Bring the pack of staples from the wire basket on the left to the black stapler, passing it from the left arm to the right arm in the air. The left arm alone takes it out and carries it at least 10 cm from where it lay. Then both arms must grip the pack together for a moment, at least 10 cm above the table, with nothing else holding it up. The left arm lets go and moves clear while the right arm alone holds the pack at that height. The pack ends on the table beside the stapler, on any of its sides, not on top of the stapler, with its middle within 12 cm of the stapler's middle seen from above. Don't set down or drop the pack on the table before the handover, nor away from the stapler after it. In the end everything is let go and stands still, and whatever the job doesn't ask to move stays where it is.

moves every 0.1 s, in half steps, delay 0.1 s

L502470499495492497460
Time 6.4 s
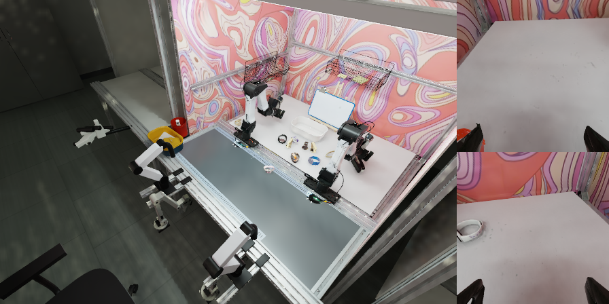C542 R716734517583531546548502412088 L598739637554542573578509438087

L501440498492486494460
L504392501488476487460
L506364505485468484478
L499368504477462486487
L488388503471458492500
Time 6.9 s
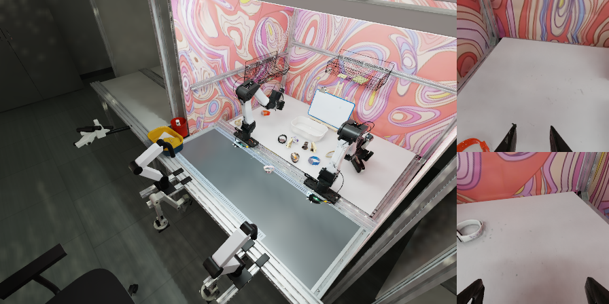C542 R716734517583531546548502412088 L602719637551538577583500444028

L478404504465456496500
L474406503465456496500
L469398509467456495500
L468396513467458495500
L467404522467458495500
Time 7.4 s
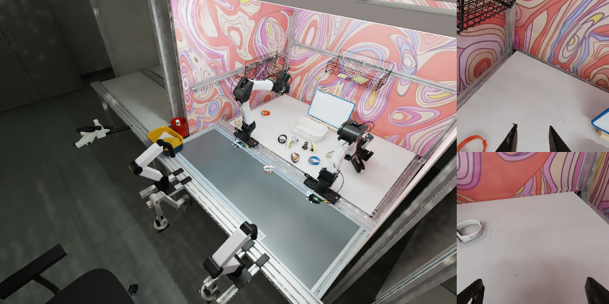C542 R716734517583531546548502412088 L603690640539544581592482466027

L460412528468458497500
L446420543468458497500
L435424554468456497500
L429450558470462496500
L435478550470470498500
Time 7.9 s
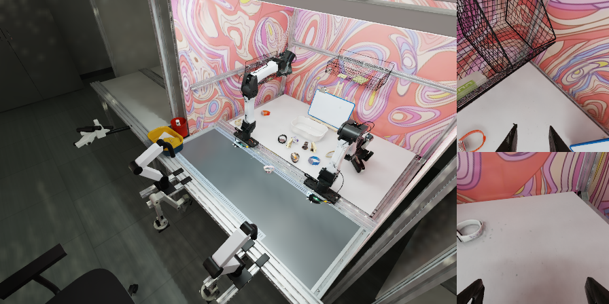C542 R716734517583531546548502412088 L598663653522553582594468495027

L444504537473478500500
L458510529475484501500
L475512514482492501500
L478510511487494500500
L478510511489494499500
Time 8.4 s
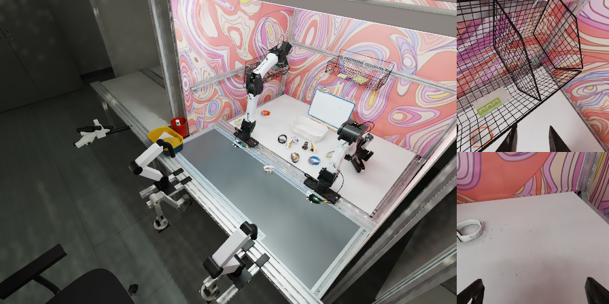C542 R716734517583531546548502412088 L591662659515561578594467508027

L478504517491492498500
L481500520493492498500
L484502517493494498500
L486504515493494498500
L485504513495494497500
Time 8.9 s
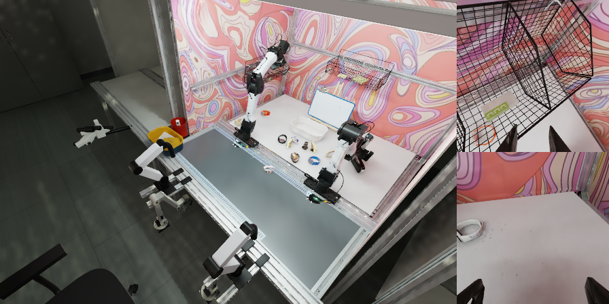C542 R716734517583531546548502412088 L587662663513563576593466513027

L486504515495494497500
L489504512496496499500
L494502508
L497504503
L496502501
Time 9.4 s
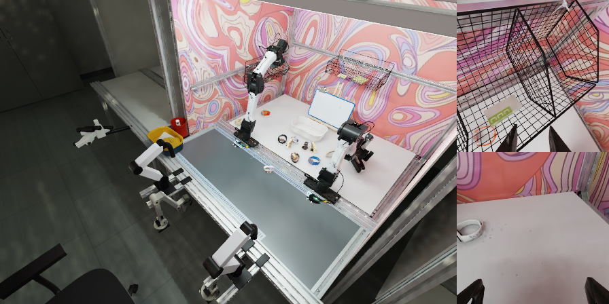C542 R716734517583531546548502412088 L586662664512565575592465516027

L496502501
L496502501
L497502503
hold
hold
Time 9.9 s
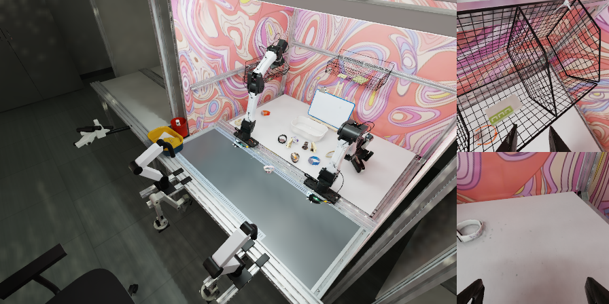C542 R716734517583531546548502412088 L585662664511565575592465516027

hold
hold
hold
L505518509488502493489
L508538519477502486489
L510562526463504482494
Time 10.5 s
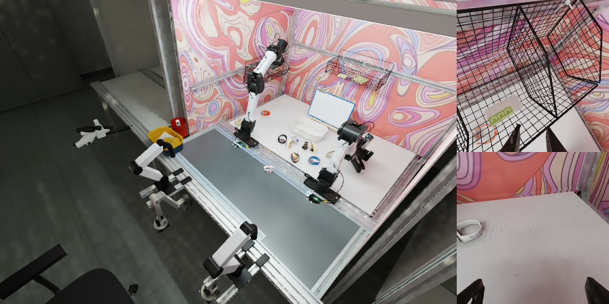C542 R716734517583531546548502412088 L585663666512567574592464517019

L513578523457506481500
L517560508464508485500
L518550497469508488500
L516538491474508491500
L510524493483506492500
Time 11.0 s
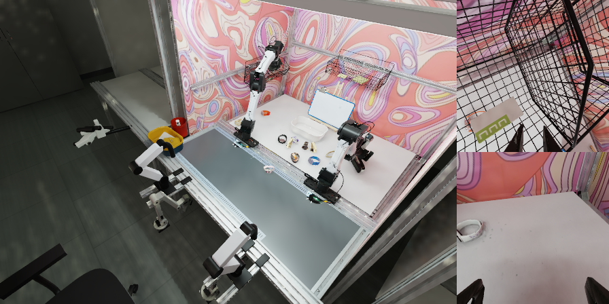C542 R716734517583531546548502412088 L586674671520579558588460524016

L505528496484504494500
L503532497484504496500
L504526499487504498500
L504526501487504500500
L506522498489504499500
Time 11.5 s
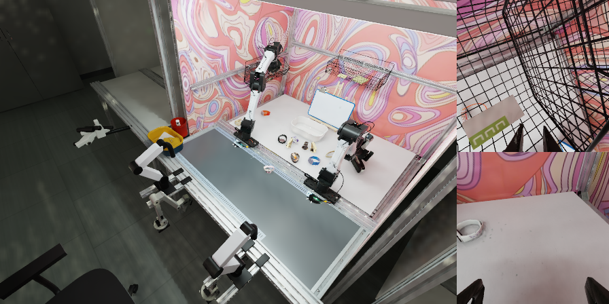C542 R716734517583531546548502412088 L587678672523583550587459527016

L503522497489504499500
L501524498489504499500
L502526499489504499500
L502528499489504499500
L503524497492504500500
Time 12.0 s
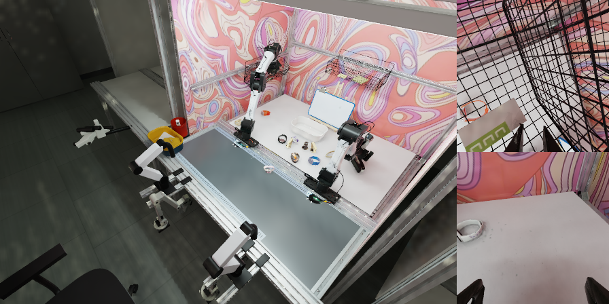C542 R716734517583531546548502412088 L587681673525585547587459528016

L503520497492504502500
L503516497494504502500
L503514497
L501510496
L501508496
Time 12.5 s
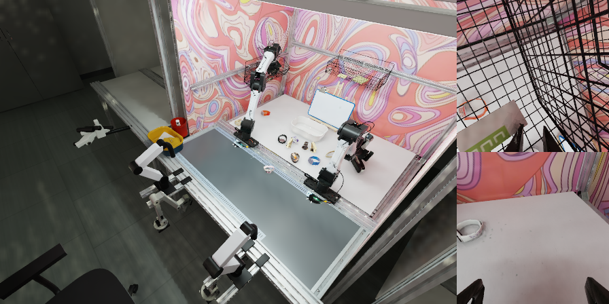C542 R716734517583531546548502412088 L587682673526586545587459528016

L499506496
L499502498
hold
hold
hold
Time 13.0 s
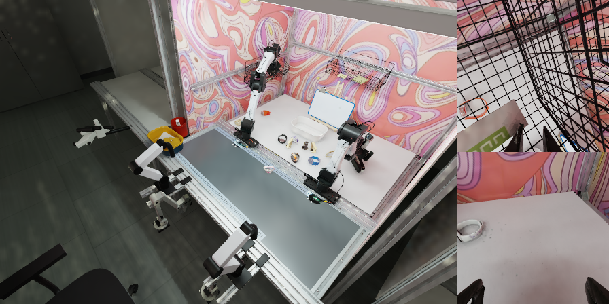C542 R716734517583531546548502412088 L588683672526586544587460527016

hold
L499506496496492501500
L499510496494488500500
L499514496492484500500
L499516498492482500500
L499518502492484502500
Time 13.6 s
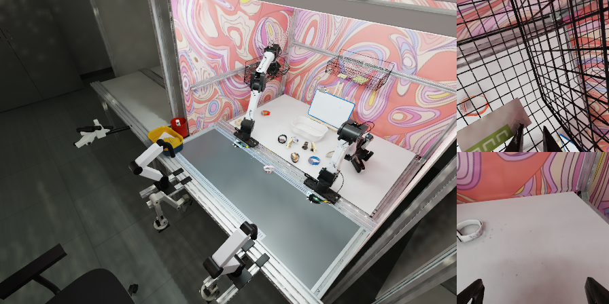C542 R716734517583531546548502412088 L587684672524587543586460533016

L497518505495486504500
L498516507497490505500
L498514507500492506500
L497516511501490510500
L496518514503488512500
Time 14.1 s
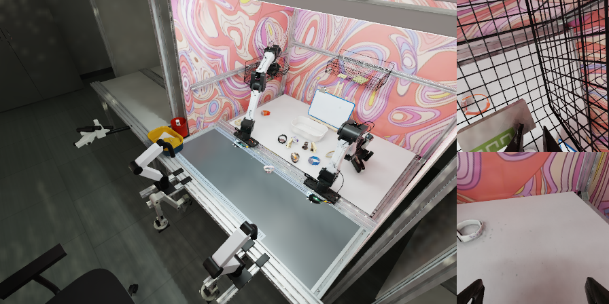C542 R716734517583531546548502412088 L586686673521588542585462537016

L496516516506486513500
L497512518508486512500
L499510519510484514500
L498510521511484516500
L499510519510486514500
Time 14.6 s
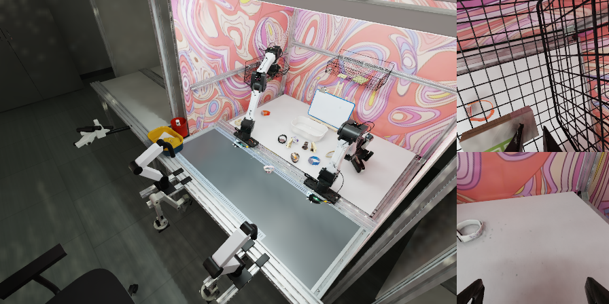C542 R716734517583531546548502412088 L584687675511588547584467542016

L498512521510488514500
L497510524511488516500
L498510521510490514500
L499510517507492510500
L502510514504494507500
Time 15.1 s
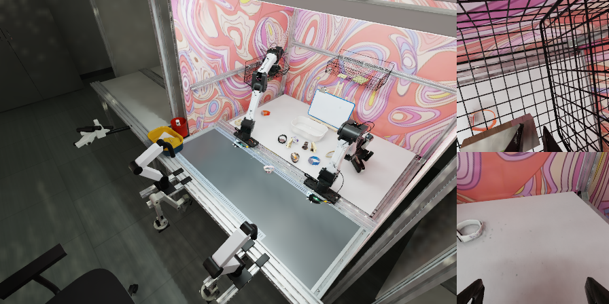C542 R716734517583531546548502412088 L583687677503586551585470544016

L501510512504494505500
L503510510504494505500
L503510510504494505500
L503510510501496504500
L502510506
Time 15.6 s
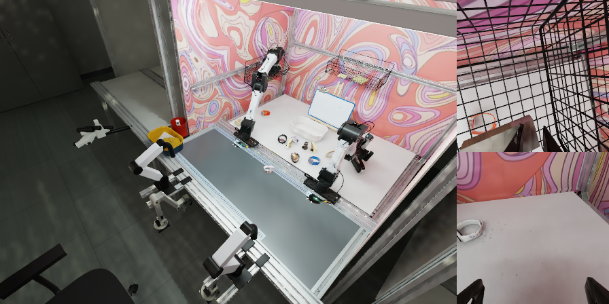C542 R716734517583531546548502412088 L583688678501585553584471545016

L503508503
L501508502
L500508500
L499508498
L501508496
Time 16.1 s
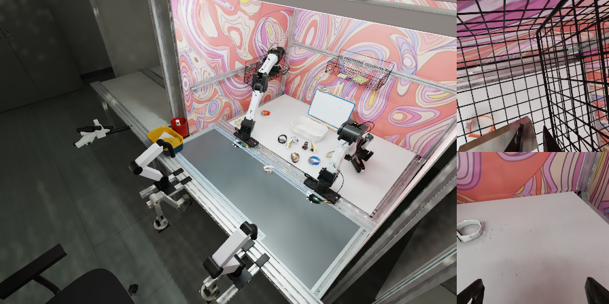C542 R716734517583531546548502412088 L584688679500584554584471545016

L501508496
L502500493497506497493
L502492493496512493493
L510492485492516486500
L514490477491518482500
L516490475491516482500
L517494472486516481500
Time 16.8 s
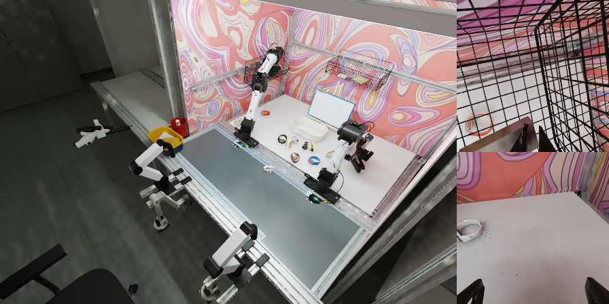C542 R716734517583531546548502412088 L584688679504585552585469544009

L520498469484518482500
L520500467482518482500
L514504469484514488500
L509508472485512492500
L505506476486510496500
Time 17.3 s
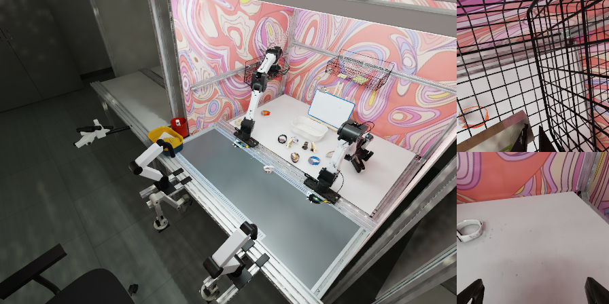C542 R716734517583531546548502412088 L586689677514587547584464541009

L503506476489508497500
L503504476489508499500
L502504477491508498500
L502504479491508498500
L502504477491508498500
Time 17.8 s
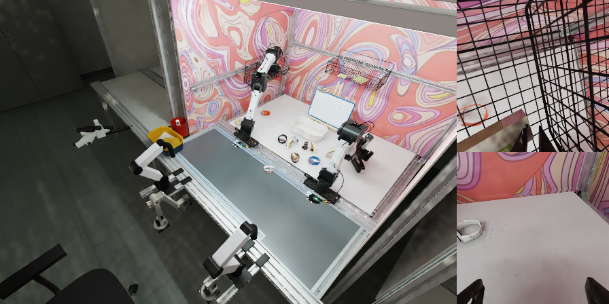C542 R716734517583531546548502412088 L586689677515587546584464541009

L502504479491506498500
L501502481492504500500
L499502482494504500500
L499502482494504500500
L497502484494502502500
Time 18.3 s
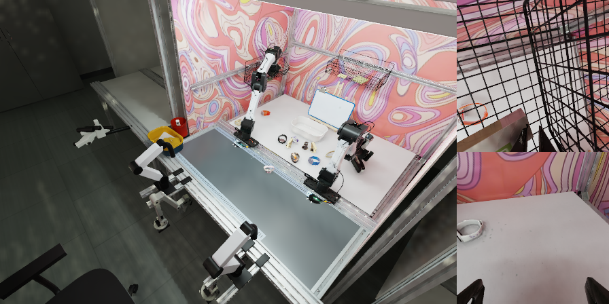C542 R716734517583531546548502412088 L586689677516588545584464540009

L497502484494502502500
L497502484494502502500
L497496484494502502500
L497490484494502502500
L497488482494502502500
L495486483
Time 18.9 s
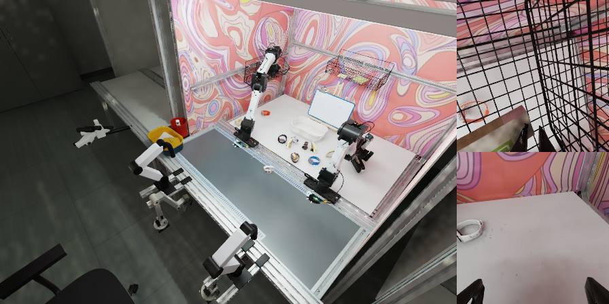C542 R716734517583531546548502412088 L586689676516589544584464540009

L497486484
L498486486
L499486488
L499486490
L502488491
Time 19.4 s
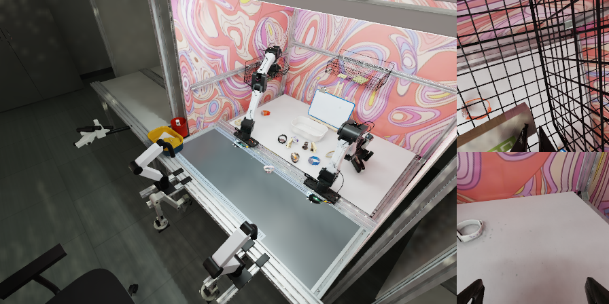C542 R716734517583531546548502412088 L586689675516589542584465541009

L502490493
L503494495
L503498497
L503502497
L503502497
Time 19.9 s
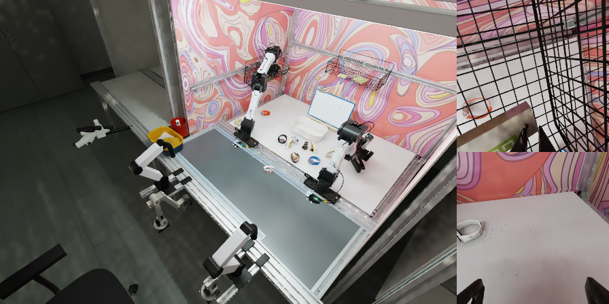C542 R716734517583531546548502412088 L585689675516589542584465541009

L503504497
L503506495
L503506495
L503506495
L503506495
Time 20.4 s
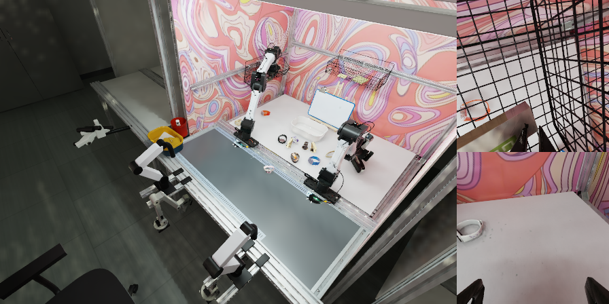C542 R716734517583531546548502412088 L586689676517588543584464540009

L502506493
L502506493
L502506493
L502506493
L502506493
L502504493
L502500493
L502498493
L502498493
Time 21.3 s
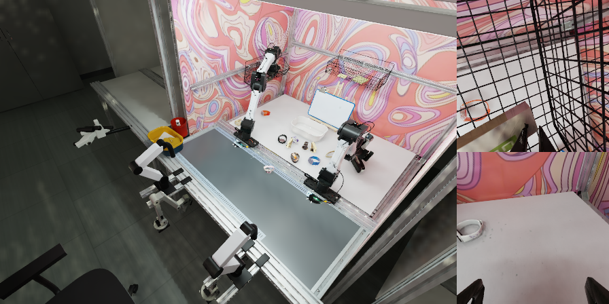C542 R716734517583531546548502412088 L586689676517589543584464540009

L502498493
L503498495
L500498500504500507500
L495496506508500512500
L491496511513490517500
